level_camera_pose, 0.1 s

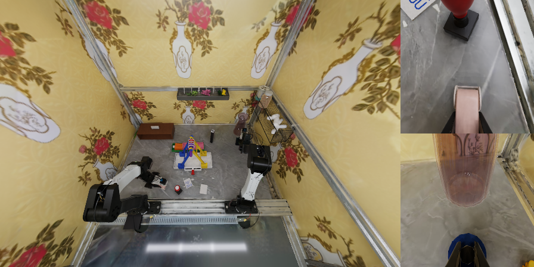R 348 829 640, 14 58 80, 98 0 -17, 16. L -278 846 261, 45 88 -13, -27 0 -96, 23. Camera 893, 0 76 65, 100 1 0
R587707410514558580598500483016 L430712315545588487473500404023

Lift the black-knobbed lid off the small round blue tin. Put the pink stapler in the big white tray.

R586697410515554583598500483000 L431703318546588489474501403000
